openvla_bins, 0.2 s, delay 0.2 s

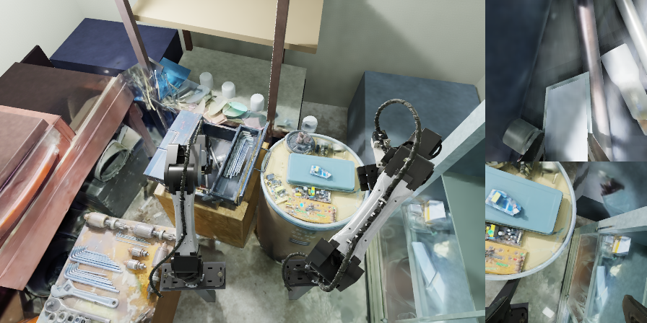R 381 42 791, 20 11 97, 97 -18 -18, 93. L -193 29 1271, -20 16 97, 98 13 18, 35. Camera 1135, -1 -53 -85

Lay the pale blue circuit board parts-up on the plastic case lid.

128 128 128 128 128 128 255 131 112 101 125 127 131 81
